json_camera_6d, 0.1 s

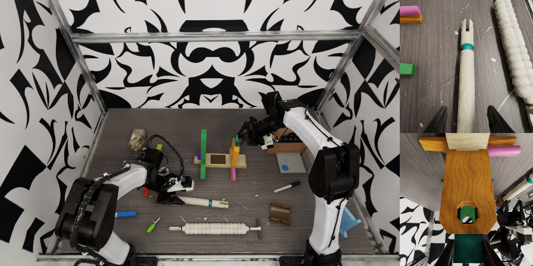R 152 26 884, -70 43 57, -4 78 -63, 31. L -67 240 864, 67 51 54, -8 78 -62, 47. Camera 882, 0 -63 -78
{"right": {"position": [0.152, 0.026, 0.884], "rotation": [0.710, 0.465, 0.529, -0.038, 0.776, -0.630], "gripper": 0.031}, "left": {"position": [-0.067, 0.240, 0.864], "rotation": [0.737, -0.372, -0.564, -0.084, 0.777, -0.624], "gripper": 0.047}}

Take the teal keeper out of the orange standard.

{"right": {"position": [0.152, 0.019, 0.876], "rotation": [0.709, 0.469, 0.526, -0.038, 0.770, -0.637], "gripper": 0.018}, "left": {"position": [-0.066, 0.240, 0.864], "rotation": [0.737, -0.373, -0.564, -0.085, 0.777, -0.624], "gripper": 0.048}}
